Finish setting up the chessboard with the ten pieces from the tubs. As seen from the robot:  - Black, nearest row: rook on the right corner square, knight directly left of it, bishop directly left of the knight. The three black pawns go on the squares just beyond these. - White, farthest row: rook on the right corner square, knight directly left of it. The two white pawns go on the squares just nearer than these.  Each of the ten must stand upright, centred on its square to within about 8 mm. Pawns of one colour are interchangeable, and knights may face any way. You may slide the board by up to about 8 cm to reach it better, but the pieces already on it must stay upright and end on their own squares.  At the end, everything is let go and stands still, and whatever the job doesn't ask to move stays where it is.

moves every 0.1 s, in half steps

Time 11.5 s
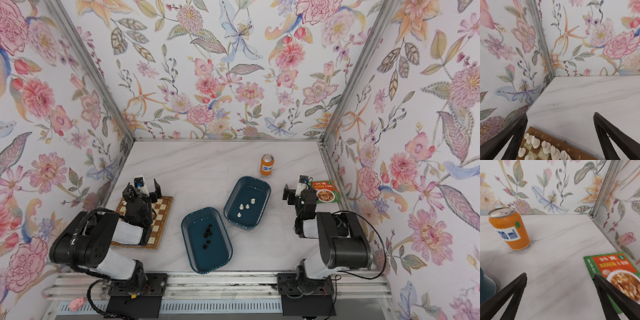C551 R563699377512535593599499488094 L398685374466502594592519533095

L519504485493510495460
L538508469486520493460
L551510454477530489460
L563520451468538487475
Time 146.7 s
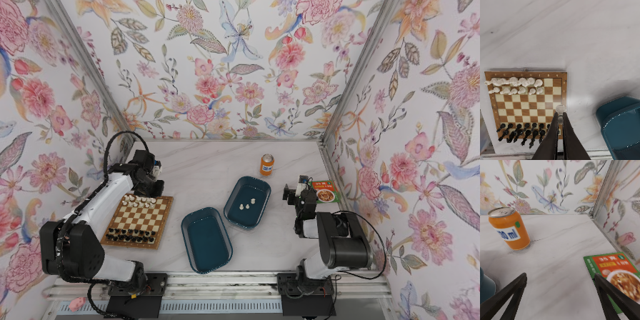C551 R563699377512535593599498488094 L416689357501596528600500495007

L437530520508482500500
L453540519506488501500
L472540521500492502500
L486538521496498501500
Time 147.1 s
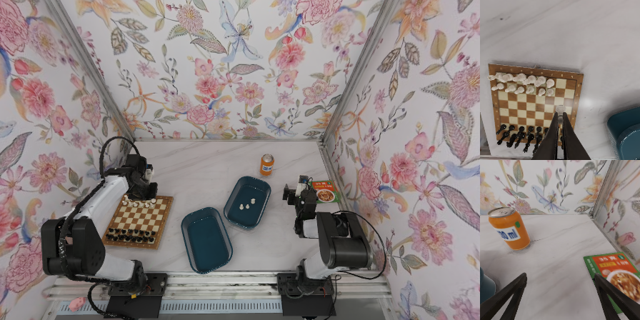C551 R563699377512535593599498488094 L409695357499596527600500503007

L496536517494500501500
L494530512494500501500
L496524509496500501500
L496516509
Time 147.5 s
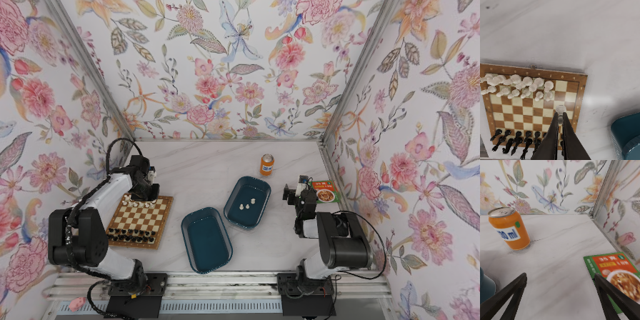C551 R563699377512535593599498488094 L409700358499598522600500503007

L496516509498500500500
L495516507498500500500
L495520507496500501500
L495522507496500501500
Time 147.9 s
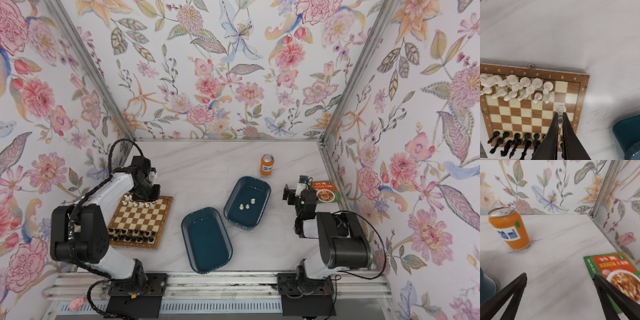C551 R563699377512535593599498488094 L409702358499598520600500503007

L495518507
L495512507
L495506507
L495504507
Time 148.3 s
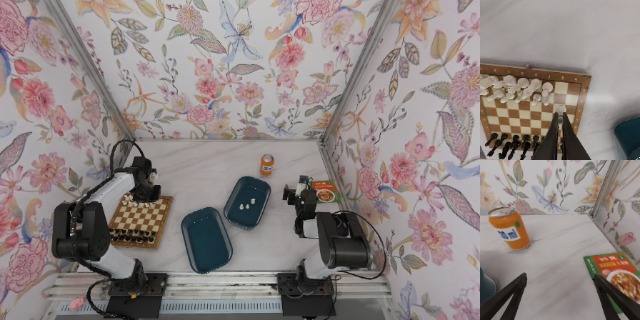C551 R563699377512535593599498488094 L409704358499598518600500503007

L495504507
L495504507
L495504505
L497504503
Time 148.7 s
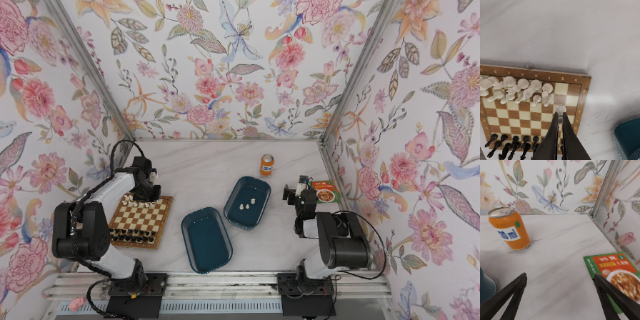C551 R563699377512535593599498488094 L409704358499598519600501503007

L497502503
L495502503
L495502503
L495502503
L495502503
L497502503
L495502505
L497502503
L497502503
L497502503
L497502503
L497502503
L497502503
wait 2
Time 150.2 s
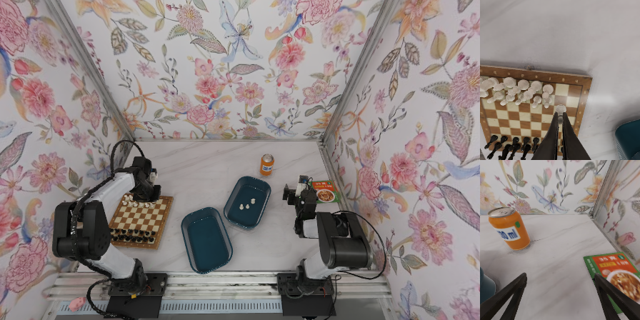C551 R563699377512535593599498488094 L409704359499598519600501503007

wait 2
L499520494490500500500
L499540488482500500500
L500552484477500499500
L500550484479500499500
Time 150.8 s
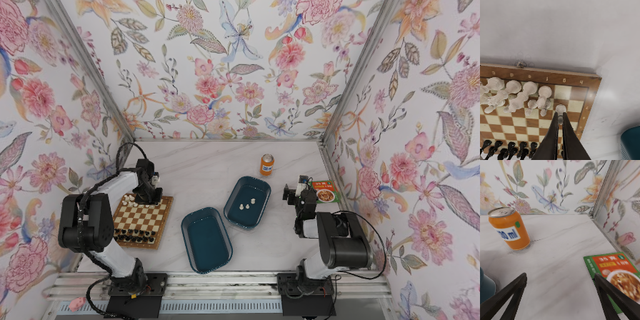C551 R563699377512535593599498488094 L409710357499599511600501503007

L499530488485500499500
L500518492490500500500
L500512492494500499514
L501510494494500499510
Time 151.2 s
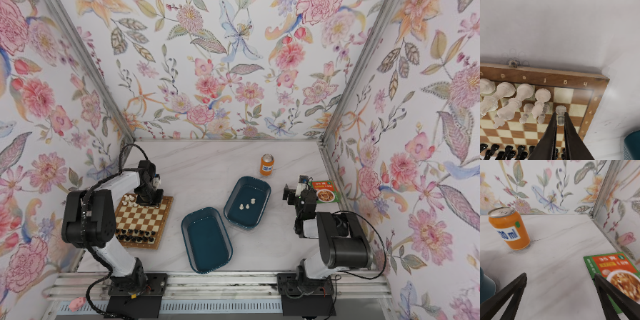C551 R563699377512535593599498488094 L409714356499600506600501503015

L501508494496500499505
L501502496
hold
L501500496
L501500496
L502484498504500499500
L500470502508500500500
L501456506515500501500
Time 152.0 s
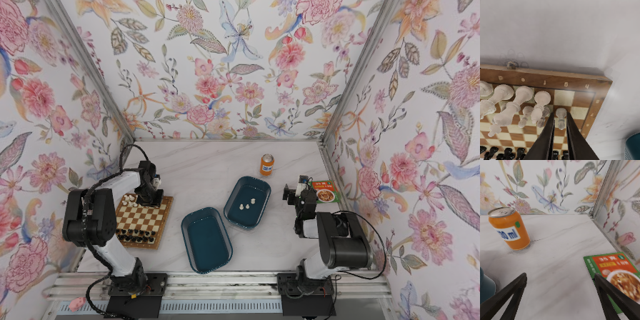C551 R563699377512535593599498488094 L409714357499600507600501503018

L500444510520500500500
L508438508520502500500
L514440507516504500500
L544450503512514499500
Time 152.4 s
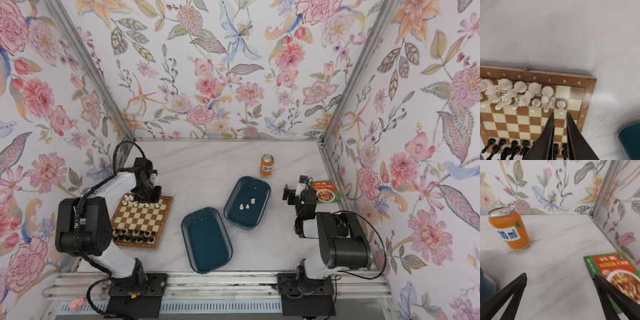C551 R563699377512535593599498488094 L409707358499599516600501502018

L570454501508524500500
L568460503508524500500
L573460506510526500500
L576462508512526497500
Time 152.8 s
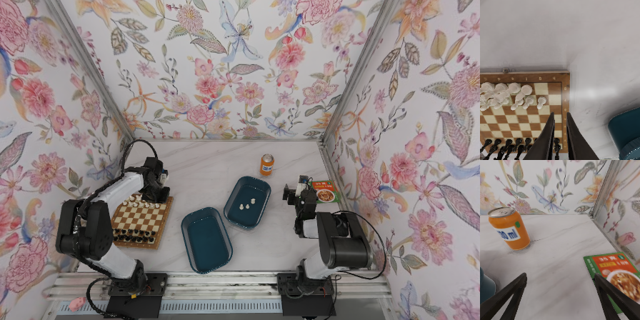C551 R563699377512535593599498488094 L419705356501599516599501489018

L582460508512528497500
L592460510514530497500
L595460512514530497500
L592462510513530495500
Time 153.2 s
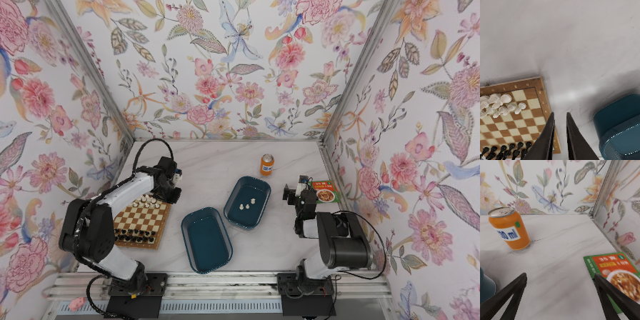C551 R563699377512535593599498488094 L431703356504598518597501475018

L595464512513528495500
L595470512511528495500
L597474511509528496500
L597478511509526496500
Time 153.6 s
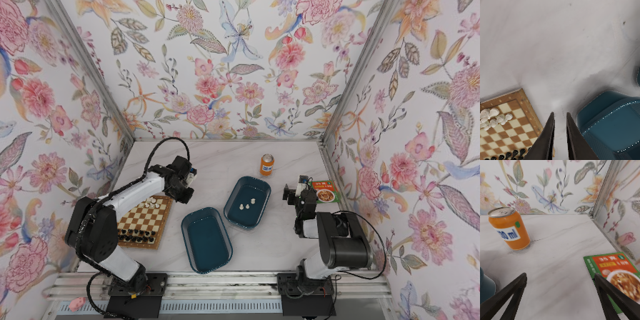C551 R563699377512535593599498488094 L444700355508597521591501460018

L598478509509526494500
L596476509509524494500
L599474511511524493500
L601474512511524493500
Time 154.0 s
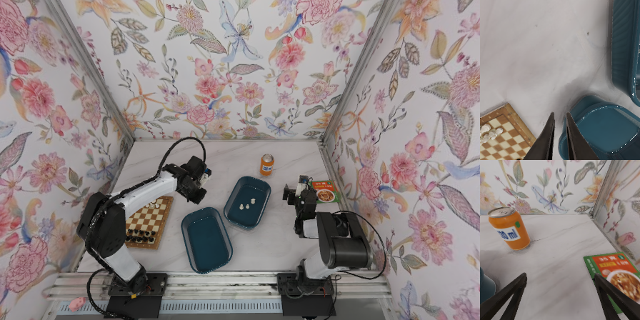C551 R563699377512535593599498488094 L458699355512597522585501448018

L600474508508522492500
L601474510508522492500
L602474508508520492500
L599476504508520492500
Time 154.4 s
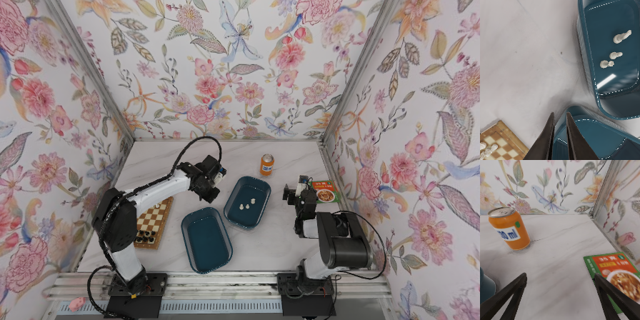C551 R563699377512535593599498488094 L474697356518596524578501437018

L600478500506520492500
L600478500506520492500
L598478500505518493500
L600482498505518495500
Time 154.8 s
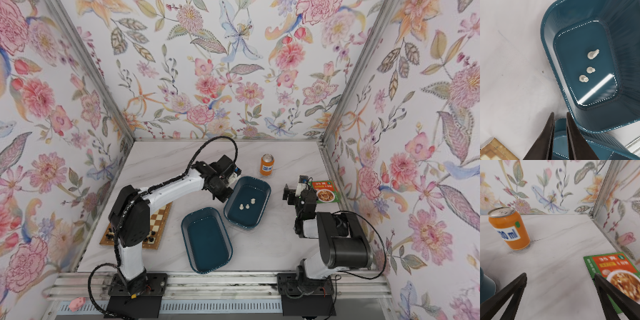C551 R563699377512535593599498488094 L488696357522594524571501430018

L600486496503518495500
L599490494501516496500
L595502493502516498500
L586510491500514498500
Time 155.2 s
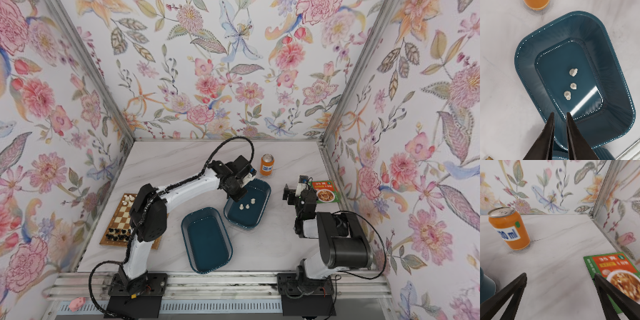C551 R563699377512535593599498488094 L502697357525594523565501424018

L575514489500512498500
L553508490500508498500
L537510492500506498500
L527512494
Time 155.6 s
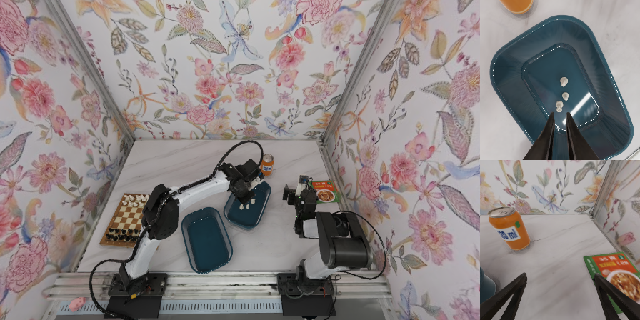C551 R563699377512535593599498488094 L508701356525595521563501422018

L527514494
L530516495
L529514493501504496500
L525508494501504496500
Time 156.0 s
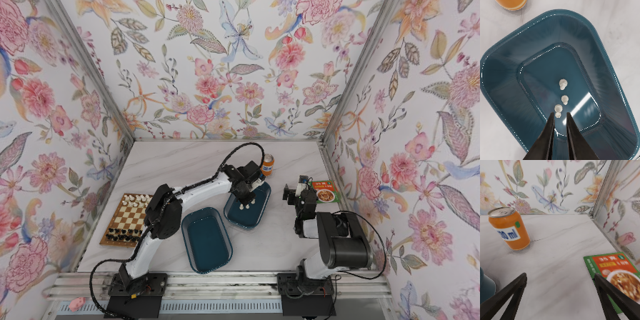C551 R563699377512535593599498488094 L509704356524595521562501422018

L521510493
L519508494500504498500
L519512492
L516518490498504500500
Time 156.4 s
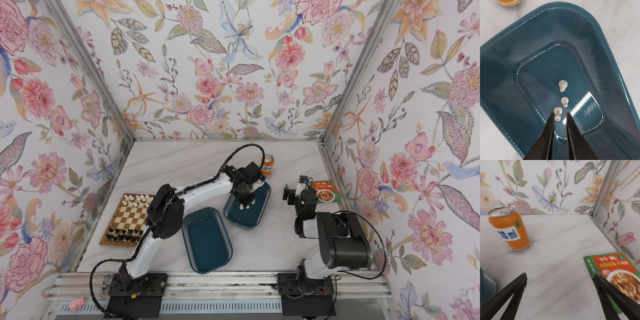C551 R563699377512535593599498488094 L509706357524595520562501422018

L517512492
L517504492
L519498492
L519494492
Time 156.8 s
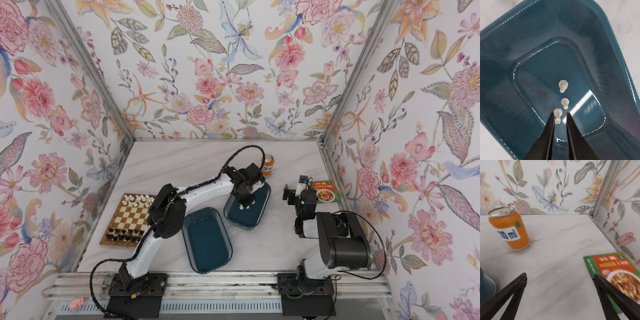C551 R563699377512535593599498488094 L509708356523595519562501422018

L519494492
L519494492
L519494492
L517494494
L514494497
L509494502
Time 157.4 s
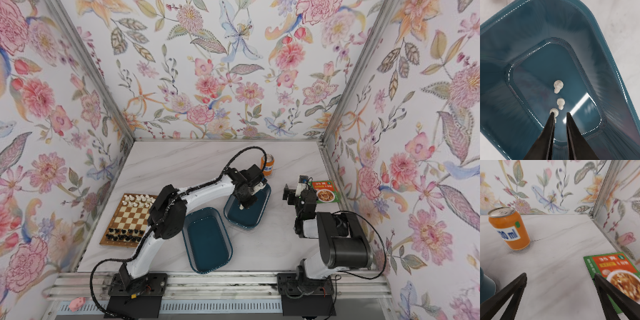C551 R563699377512535593599498488094 L511708355523595519561501421018

L507494505
L505494505
L505494505
L505494505
L505494505
L505494505
L505494505
L503498503
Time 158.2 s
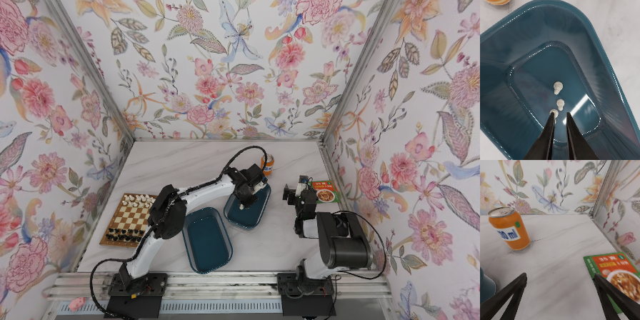C551 R563699377512535593599498488094 L511707355524595519561501420018

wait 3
L498514498498500502500
L495524497497500505500
L495532495495500507500
L494530493495500505500
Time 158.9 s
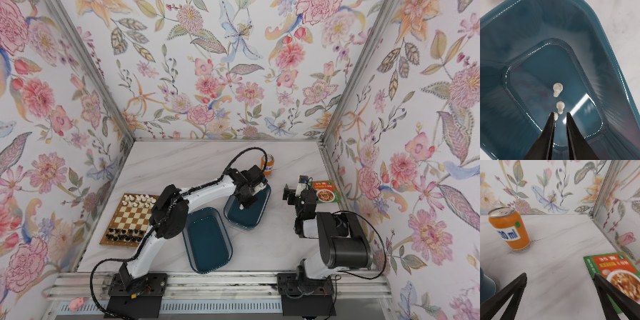C551 R563699377512535593599498488094 L511710355523595518561501420018

L495524495497500505500
L495518495497500505500
L495520495
L492524494495500505500
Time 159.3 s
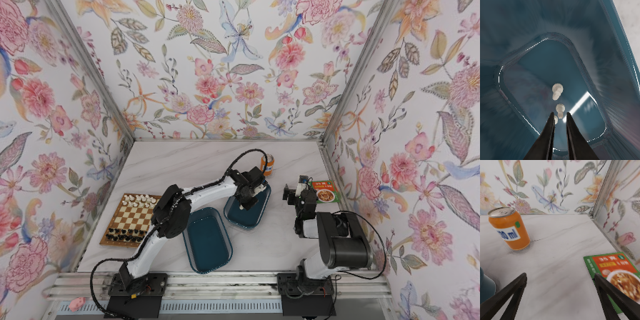C551 R563699377512535593599498488094 L511713355522596517561500420018

L492524494495500505500
L494516493
L495510495
L495506495
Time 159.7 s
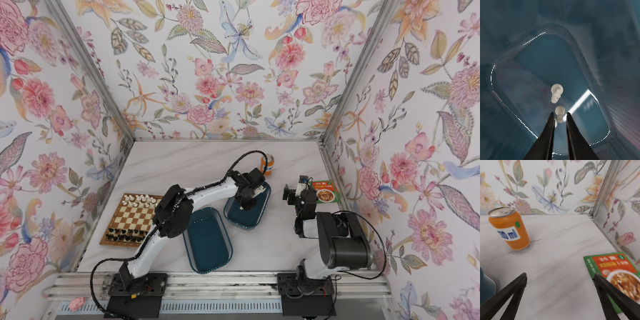C551 R563699377512535593599498488094 L511715355520597516561500420018

L495504497
L495504497
L495504497
L495504497
L495504497
L495504497
L495504497
L495504497
L495504497
L495502497
L495504497
L495504497
L495502497
L495502497
L495504497
L495504497
L495504497
L495502497
L495502497
L495504497
L497504495
L495504497
L495502497500500502495
L495502497500500502495
L495504497500500502494
L495504497500500502495
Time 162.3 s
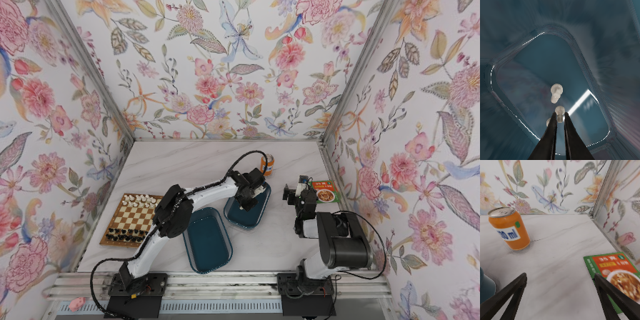C551 R563699377512535593599498488094 L511715355520597516560500420010

L495504497500500502495
L495502497500500502495
L495502497500500502495
L495502497500500502495
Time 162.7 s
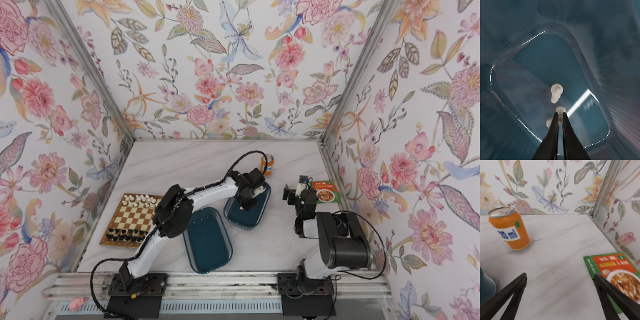C551 R563699377512535593599498488094 L511715355520597516560500420007

L495502497500500502495
L498488498502500500507
L498472500503500497500
L500458500505500495500
L502442502508500492500
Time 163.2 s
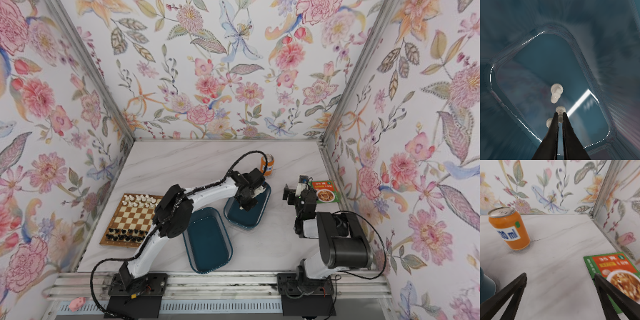C551 R563699377512535593599498488094 L511715354520597516560500420007

L505428503510500490500
L508414506511500485500
L510406508513500485500
L508404506513498485500
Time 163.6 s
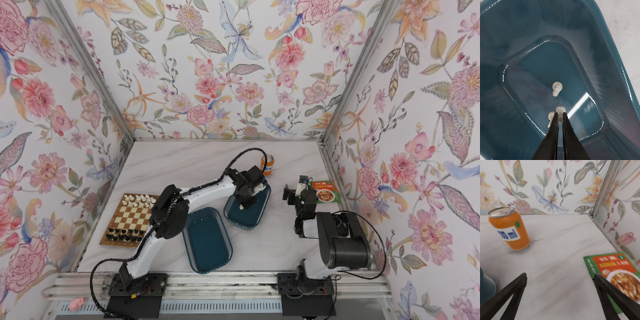C551 R563699377512535593599498488094 L511710355523596518560500420007

L496390509510498488500
L486376509508496490500
L455364510508492492500
L428356508508488490500
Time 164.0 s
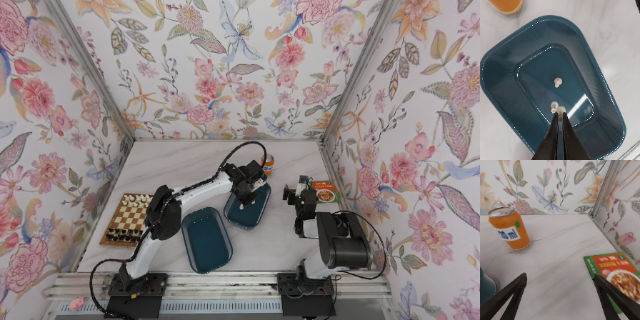C551 R563699377512535593599498488094 L509698354525595520561500421007

L403382507508484492500
L393416508507482494500
L398452504505482497500
L409474506505482497500
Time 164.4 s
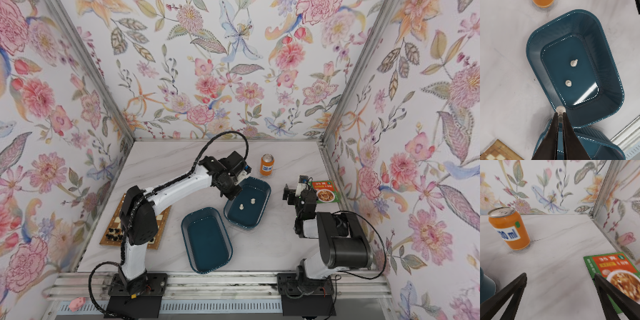C551 R563699377512535593599498488094 L495688354524594522567500426007

L412478511507482494500
L417474514510482490500
L418472518514480489500
L420472518514480489500
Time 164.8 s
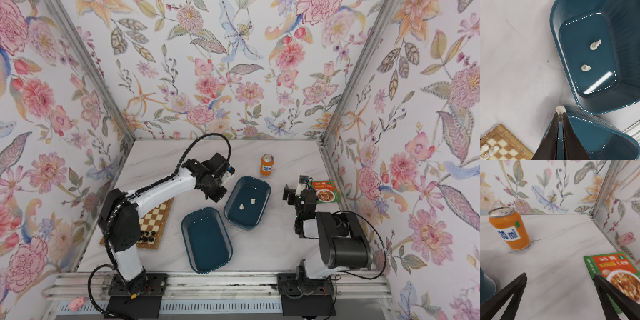C551 R563699377512535593599498488094 L480691354521595523574500432007

L424476519514480489500
L422480519514478491500
L420482518514478491500
L420482518514476491500
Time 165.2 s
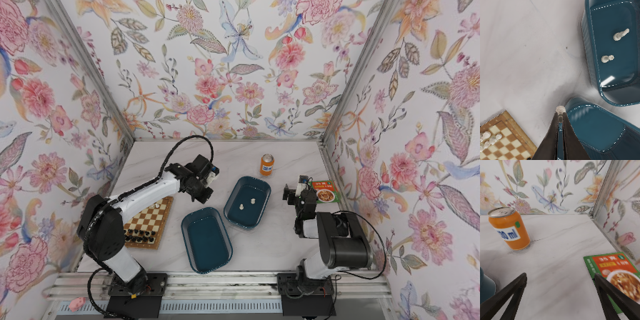C551 R563699377512535593599498488094 L465693354519595526581500442007

L420482520515476493500
L418484520515474493500
L420486518513474493500
L418488516513472495500
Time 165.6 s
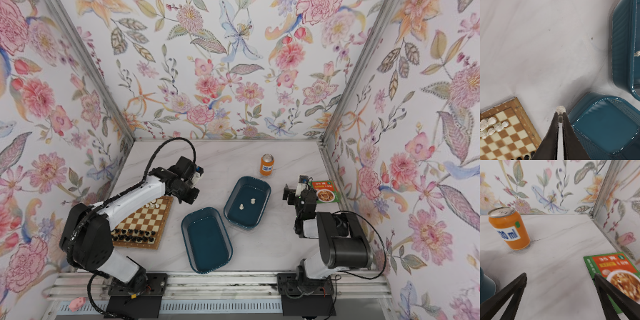C551 R563699377512535593599498488094 L451695355516594530588500453007

L416488517513472495500
L418488516513472495500
L416490517513470495500
L416490517514470497500
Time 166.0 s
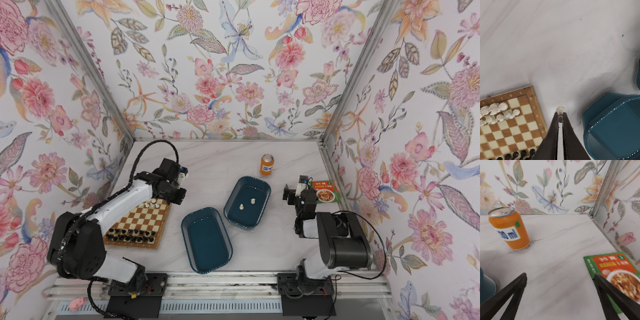C551 R563699377512535593599498488094 L437697356511594533594500467007

L416492517514470497500
L416494517514468497500
L420496516512470497500
L428496516512472499500
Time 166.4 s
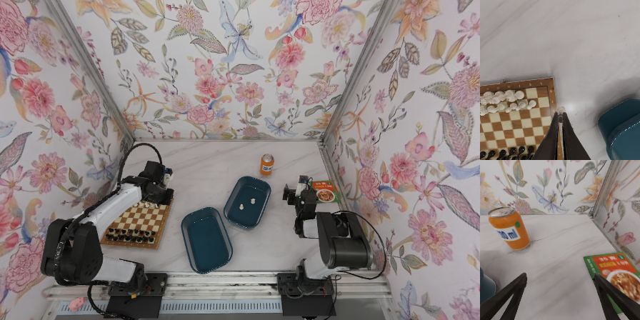C551 R563699377512535593599498488094 L424700356506594535599500483007

L449492518512480499500
L463496517512486499500
L472500514510488500500
L474504514508490500500
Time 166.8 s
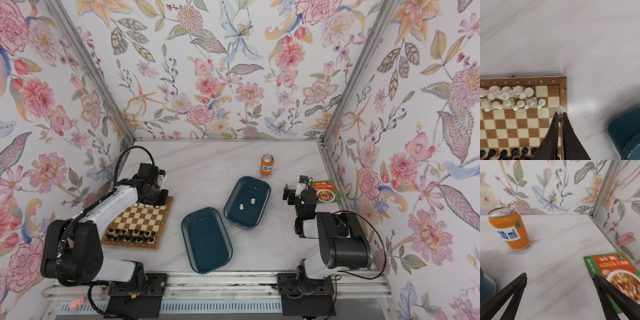C551 R563699377512535593599498488094 L419703357504594535599500490007

L476502513508490500500
L479500515508492500500
L485504514504492501500
L488506511502494502500
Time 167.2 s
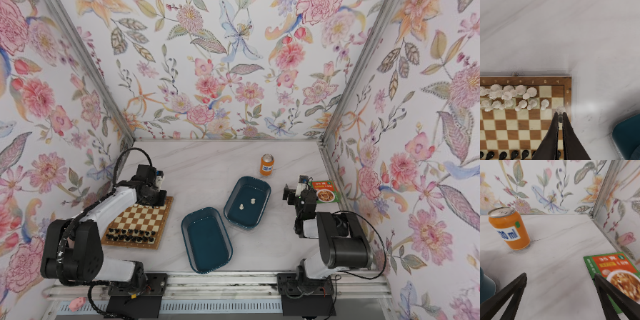C551 R563699377512535593599498488094 L417704357503593536600500492007

L492510510500496500500
L492512508498496500500
L492508508
L492502508
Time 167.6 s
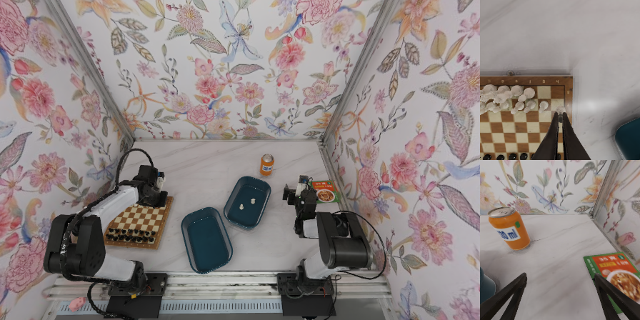C551 R563699377512535593599498488094 L417707357503594533600500492007

L492494510504496501500
L490494510504496501500
L492494510504496501500
L492494510504496501500
L492494510504496501500
L492494510504496501500
L492494510504496501500
L492494510
L494494508
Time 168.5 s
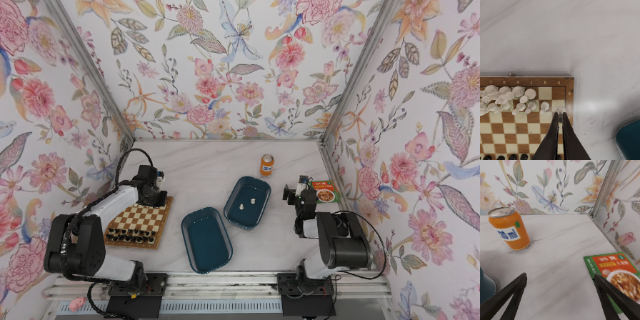C551 R563699377512535593599498488094 L416707357502594534600500493007

L495494505
L497496505
L497496505
L497496505
L497496505
L497496505
L497496505
L497496505
L499496504
L499496504
L499496504
L499496504
L501496504
L501496504
L501496504
L502510500496500499500
L505526497490500500500
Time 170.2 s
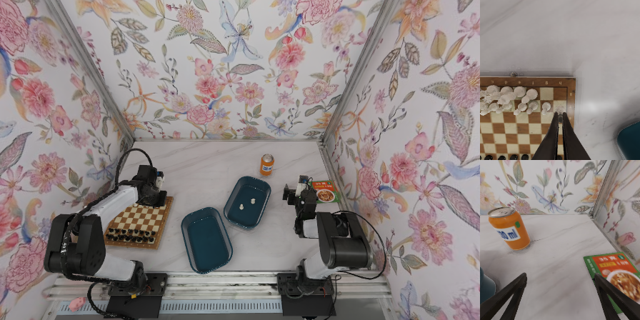C551 R563699377512535593599498488094 L416708357502594533600501493007

L505534495488500501500
L505536493486500501500
L505522497492500500500
L503514497
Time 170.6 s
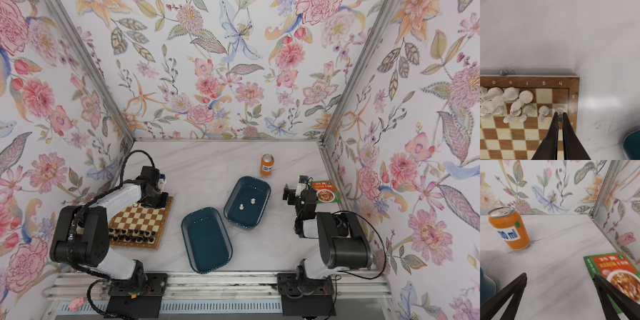C551 R563699377512535593599498488094 L416712357501596528600501494007

L505512495494500499514
L505512495494502499511
L505510495496502499506
L505500497
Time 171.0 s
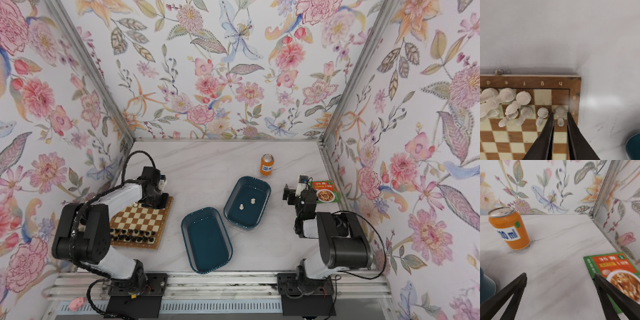C551 R563699377512535593599498488094 L416714357501597526600501494019

L505498497
L505498497
L506484501504500499500
L505468505510500498500
L506454507516500498500
L507440511522500497500
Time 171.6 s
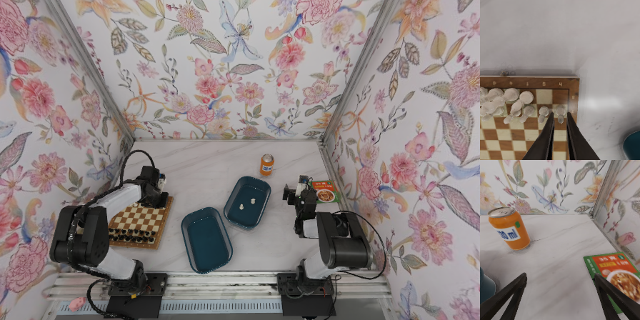C551 R563699377512535593599498488094 L416710358501595530600501494018

L512438508520500498500
L517442504514500497500
L543452501508502498510
L569452499503506497510
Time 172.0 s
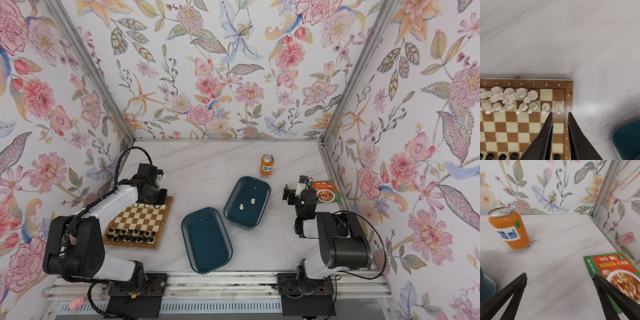C551 R563699377512535593599498488094 L418704359502593536600501493025

L571458498503506497507
L573462496501504496500
L572468494
L581468494500500498500
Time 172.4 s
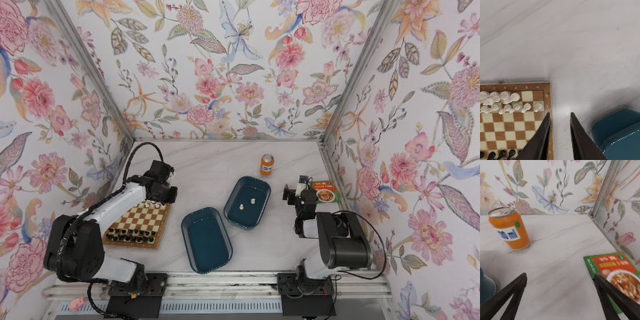C551 R563699377512535593599498488094 L429699359505593537599499489028

L589472494500502498500
L585478493
L582480492496498499500
L584480491
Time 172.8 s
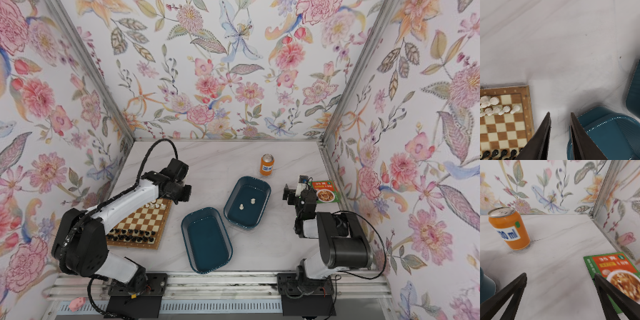C551 R563699377512535593599498488094 L446695359508592537599498485028

L584478491498496498500
L582480492498494498500
L580480492498494498500
L580480492498492498500
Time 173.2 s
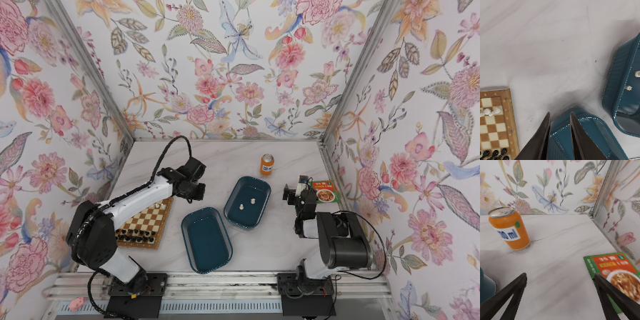C551 R563699377512535593599498488094 L460692359510592537599496484028

L580480492496492499500
L582480490496492501500
L582480490496490501500
L577482489496490501500
